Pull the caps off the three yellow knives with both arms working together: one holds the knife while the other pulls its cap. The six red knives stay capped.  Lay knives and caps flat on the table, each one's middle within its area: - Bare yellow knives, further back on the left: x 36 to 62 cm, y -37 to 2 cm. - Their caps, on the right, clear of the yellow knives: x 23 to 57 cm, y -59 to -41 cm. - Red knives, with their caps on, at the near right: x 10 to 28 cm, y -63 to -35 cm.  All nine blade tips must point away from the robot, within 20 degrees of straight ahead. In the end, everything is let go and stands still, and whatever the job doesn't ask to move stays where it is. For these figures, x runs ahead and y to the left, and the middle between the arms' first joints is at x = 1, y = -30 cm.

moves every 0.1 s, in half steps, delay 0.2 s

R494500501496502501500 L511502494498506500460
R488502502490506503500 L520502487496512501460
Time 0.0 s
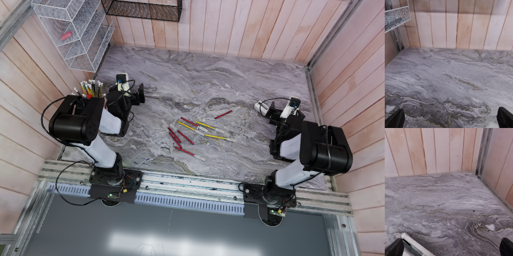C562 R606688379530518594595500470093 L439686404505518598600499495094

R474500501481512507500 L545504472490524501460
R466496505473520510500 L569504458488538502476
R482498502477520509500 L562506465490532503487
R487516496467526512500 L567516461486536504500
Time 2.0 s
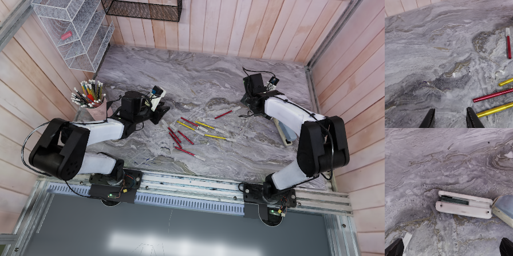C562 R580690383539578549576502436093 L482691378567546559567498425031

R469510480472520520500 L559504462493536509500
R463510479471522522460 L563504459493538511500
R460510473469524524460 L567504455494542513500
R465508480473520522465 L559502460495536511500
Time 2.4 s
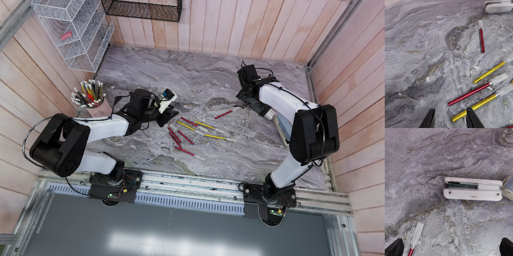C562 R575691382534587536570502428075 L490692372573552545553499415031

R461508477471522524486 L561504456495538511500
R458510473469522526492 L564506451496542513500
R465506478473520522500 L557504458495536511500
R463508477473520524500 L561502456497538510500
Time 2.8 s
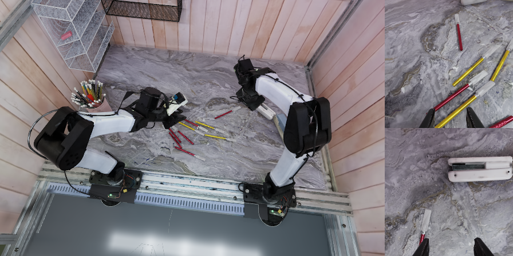C562 R569691382525594523562503422041 L500693366576558529536499407031

R458508473469522528500 L562504451496542513500
R465506478475520524500 L555504456495536511500
R461506479473522526500 L558504454497538510500
R459506477472524530500 L560506448498542512500
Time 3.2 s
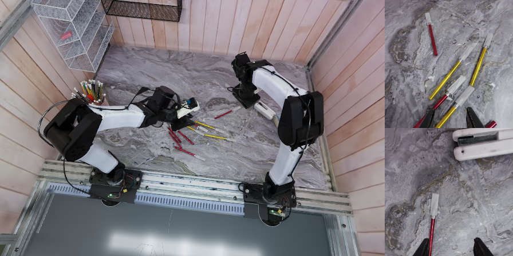C562 R562692383513598514555504417041 L511694361577562514519500402031

R465504480475520524500 L552506455497536510500
R469504480475520524500 L551504457497536510500
R473502477477518523500 L543506458497534510500
R473502481479518523500 L547506457497534510500
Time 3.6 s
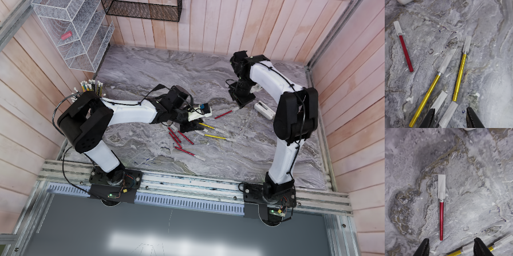C562 R555693382501600505547504412041 L519695355574567502503501400031

R481502482482514517500 L533506463497528508500
R486502484483512512500 L522512469497522506500
R490502485485510508500 L517516474497518506500
R492500487487510506500 L517518476497516504500
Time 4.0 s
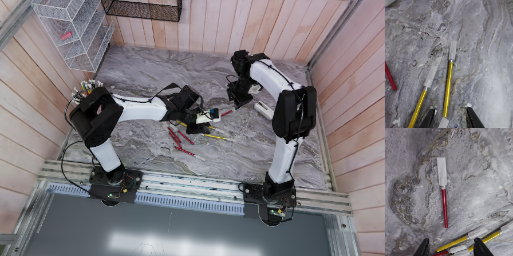C562 R552693382490600500542504409041 L525696352571570493490501401031

R496500488487508506500 L517514478496514503500
R498502488488508504500 L516508482498514500500
R502502488488506502500 L514508486498512500500
R502502488488504500500 L512508486498510498500
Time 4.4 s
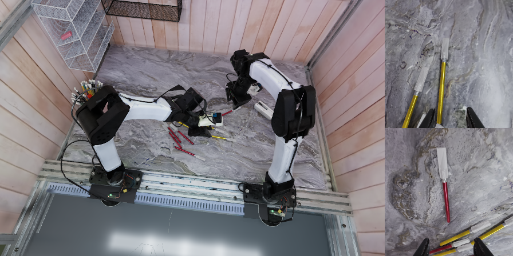C562 R550693382486599499539504408041 L526700349568573490485500401031

R504502487490504499500 L508512487496508499500
R506502487490504499500 L509508489496506499500
R506502487490504497500 L509504489497506496500
R506502487490504497500 L507500489497506496500
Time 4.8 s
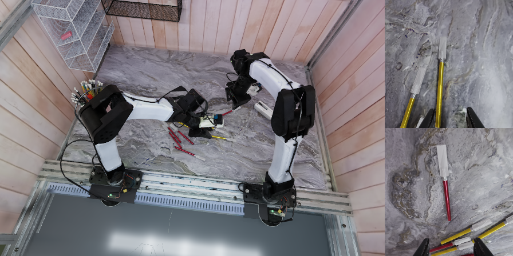C562 R549693382486599498539504408041 L527701349567573489483500401031

R506502487492502497500 L507498489497506496500
R506502487492502497500 L504500487496506499500
R506502487492502497500 L504500487496506499500
R506502487492502497500 L504500487496506499500
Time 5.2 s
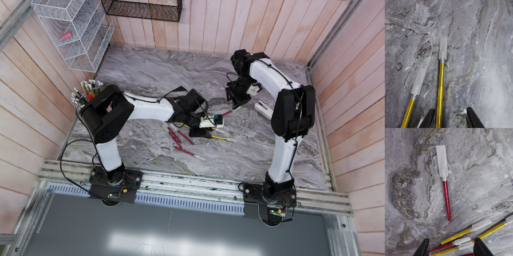C562 R550693382486599498538504408041 L527701349568573489483500401031

R506502487490502499500 L504500487496506499500
R506502487492502499500 L504500487496506499500
R505502489492502499500 L505500489498506498500
R505502491492502499500 L503500492
R505502491494502497500 L503500496
R505502491494502497500
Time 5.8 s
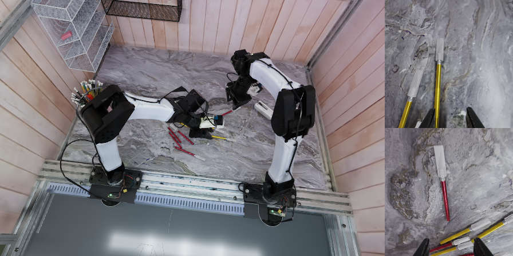C562 R550693381486599497538503408041 L528701348568572487481499402031

R505502491494502499500
R503502492494502499500
R503502492494502499500
R503502492494502499500
R503502492494502499500
R503502492494502499500
R503502492494502499500
R503502492494502499500
R503502492494502499500
R503500496
hold
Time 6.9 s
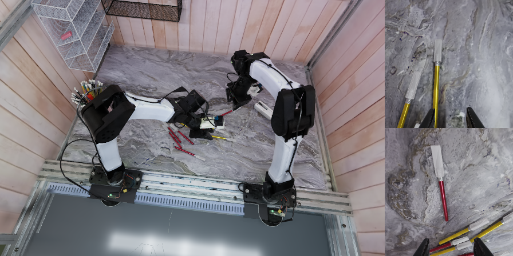C562 R550693381486599496538501407041 L528701348568572486481499402031

hold
hold
hold
L502504502
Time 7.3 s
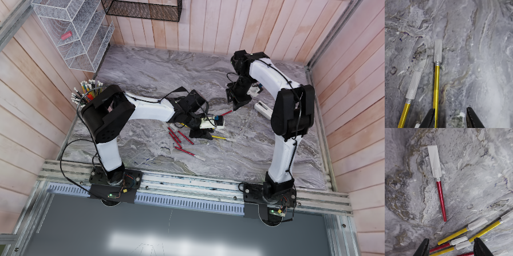C562 R550693380487599495537500407041 L528701348568572486481499402031

L504510503
L505512505
L507512507
L510510511502498498500
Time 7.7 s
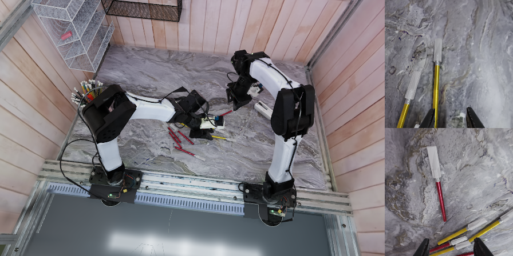C562 R550693380487599494537500407041 L528703348567573485481498402031

L512506511
L512508511
L512508513
L510508511
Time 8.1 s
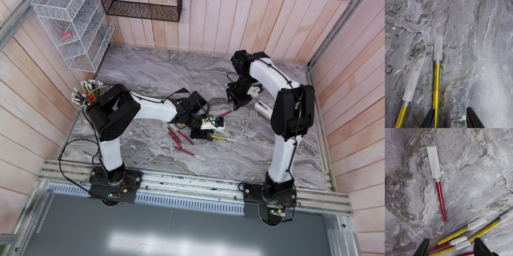C562 R550693380487599494537500407041 L529705349567573485481498402031

L510510513
L510510513
L510510513502496498500
L510510513
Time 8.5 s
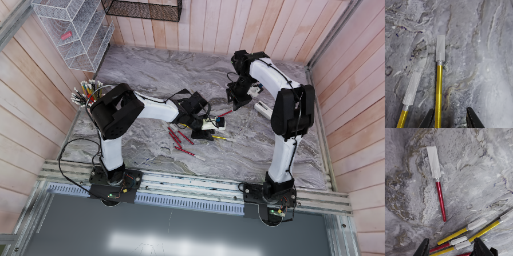C562 R550693380487599494537500407041 L530707349567573485481498402031

L510510513
L510510513
L508510513
L506512511
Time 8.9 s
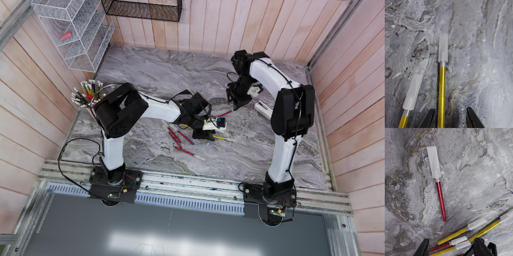C562 R550693380487599494537500407041 L531710350567573486481499402031

L506508511
L503510510
L501512508
L501514508
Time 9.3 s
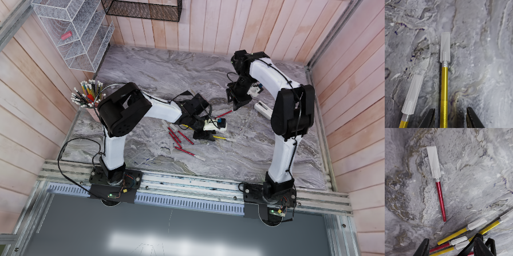C562 R550693380487599494537500407041 L532711351567573486481499402031

L499520506
L497522504
L495524505
L492526503
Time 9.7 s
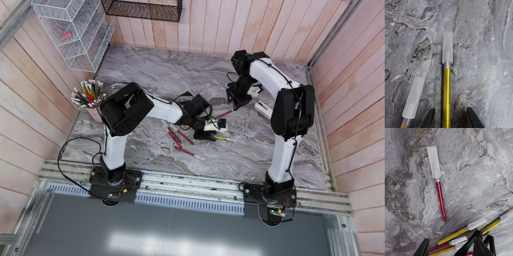C562 R550693380487599494537500407041 L533713351568572486481500402031

L492528501
L488534500496494503500
L484538498497494504500
L500500500500500500500
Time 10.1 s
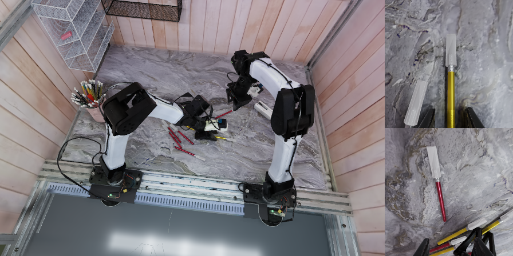C562 R550693380487599494537500407041 L535713352570570487480502402031

L500500500500500500500
hold
hold
L498502500500500500469
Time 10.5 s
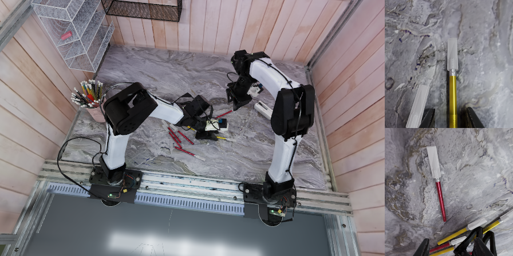C562 R550693380487599494537500407041 L535713352571569487480502402031

L498502500500500500469
L498502500500500500489
L498502500500500502494
L498502500500498502494
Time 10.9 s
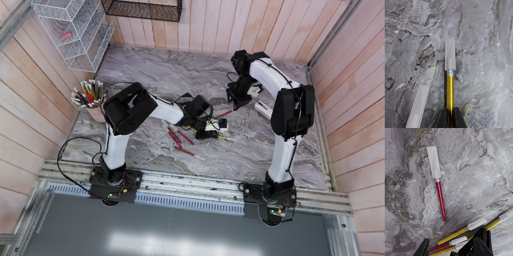C562 R550693380487599494537500407041 L535713352571569487480502402007

L498502500500498502494
hold
hold
hold
hold
hold
L496502503
L496502503
L496502503
L496502503
L496502503
L496502503
L496502503
L496502503
L496502503
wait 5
L498492498
L498484498
L498462498
L498440498
L496422503497498496494
L497410510499494494494
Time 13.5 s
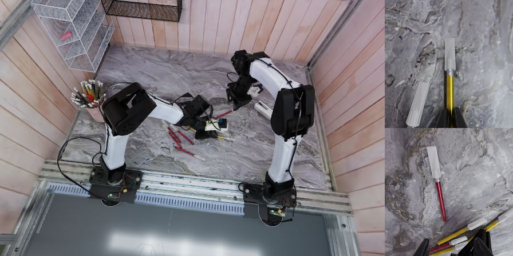C562 R550693380487599494537500407041 L533712352569572488481501402007

L479420523499484494494
L458436534499472496494
L437452545497462496494
L425468546496458499494
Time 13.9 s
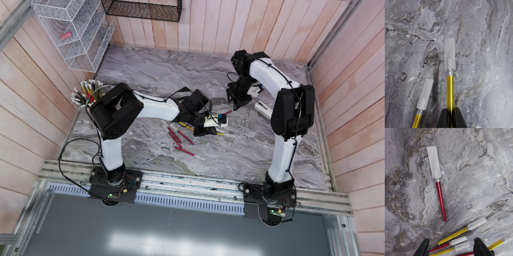C562 R550693380487599494537500407041 L531701354570571493488502401007

L450476535498468498494
L452476537497468496494
L447472539497464496494
L456474532499472496494
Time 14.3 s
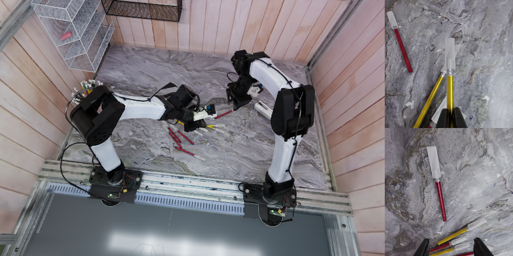C562 R550693380487599494537500407041 L520699359568573505507501400007

R482498498 L454470536499468496494
R466496499 L450474537499468496494
R439494498 L452488533499470496494
R416496493 L463496527499476496494
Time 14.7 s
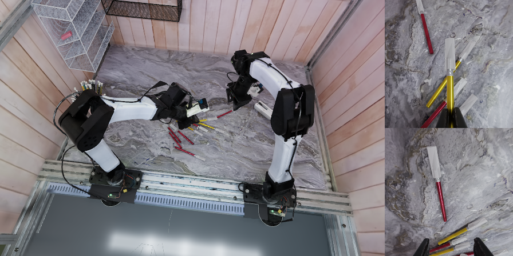C562 R550693381486599495536500407041 L511697364566574517525500403007

R416498487 L482500519501486494494
R421508480 L496498517503492492494
R432512477496504499500 L504492518505496491494
R444516477496504497500 L512488517507500489494
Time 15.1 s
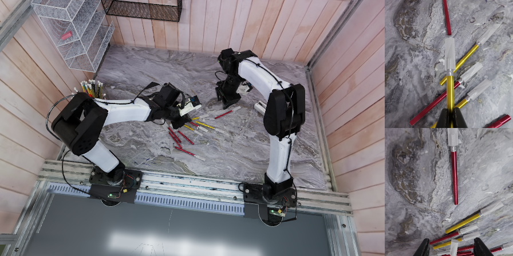C562 R536692381485599496538502408041 L504700366562576522535498406007

R451516482 L512488515507500491494
R460516489 L512488513505500491494
R466516490 L510488511503500492494
R473514494 L512488511503502492494
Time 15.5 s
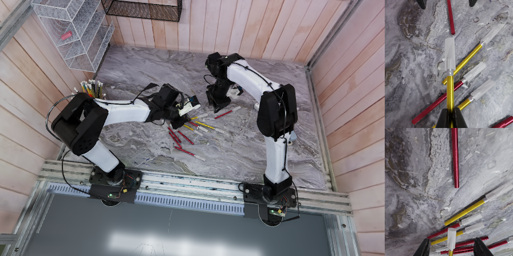C562 R528694377487599493538499407041 L504700367562575523536499407007

R477514493 L511488509503502494494
R481514492 L511488509503502494494
R483516492 L511488509503502494494
R483518490 L511488509503502494494
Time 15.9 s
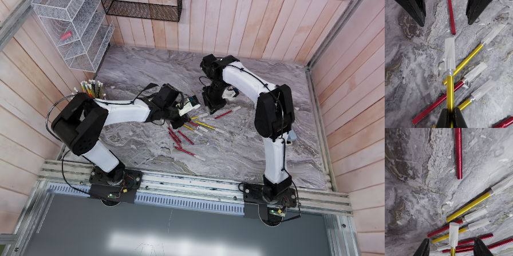C562 R524695377486599495537500407041 L504700367562575523536499407007

R482518488 L511488509503502494494
R484516488 L511490509503502494494
R490514489 L509490509503502494494
R497514492 L509492505501502494494
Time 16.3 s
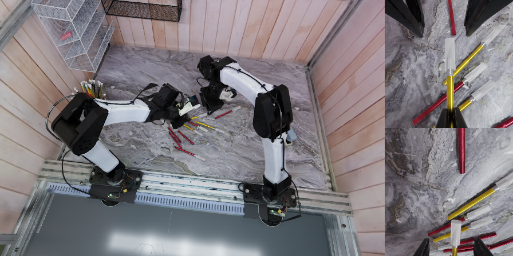C562 R522696376486599495537501407041 L504700367563574524536499407007

R499514492 L506494503
R499514492 L506494501
R499514492 L506496499
R499514492 L506496499
